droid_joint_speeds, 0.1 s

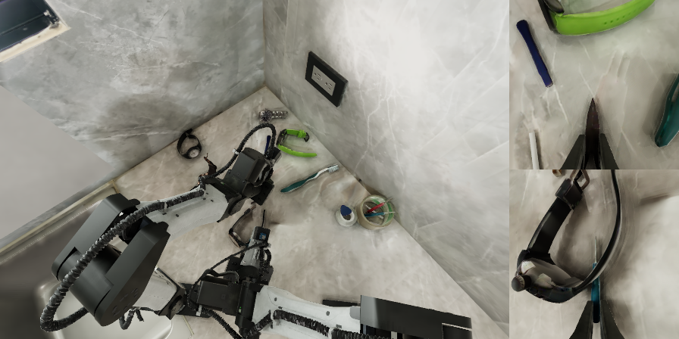R joints 85 96 45 -26 32 94, 115 60 15, 54 15 -83, -14 -95 -26, 7. L joints -30 97 41 1 1 2, 326 35 14, 49 -31 -81, -55 -84 -1, 13. Camera 60 -5 717, 39 9 -92, 10 -99 -6

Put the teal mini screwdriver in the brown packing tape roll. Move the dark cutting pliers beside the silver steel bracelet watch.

[0.14, -0.05, 0.06, -0.19, -0.09, 0.19, 1.00, 0.37, -0.15, 0.62, -0.85, 0.20, 0.31, 1.00]
